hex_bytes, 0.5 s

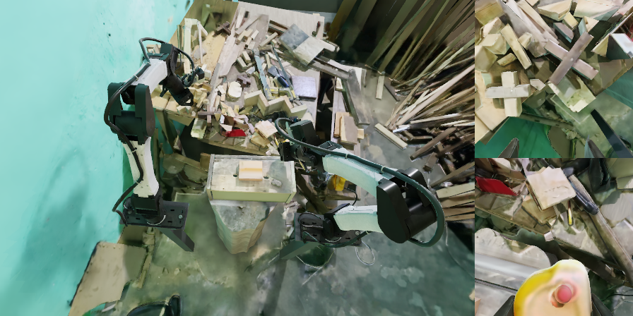R 198 815 458, -18 81 55, 97 7 21, 55. L -187 800 674, 27 94 22, 56 3 -83, 50. Camera 1020, 2 89 46, 100 -2 0

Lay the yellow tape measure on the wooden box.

60168474B7398058DD77D75252987A83387771B752
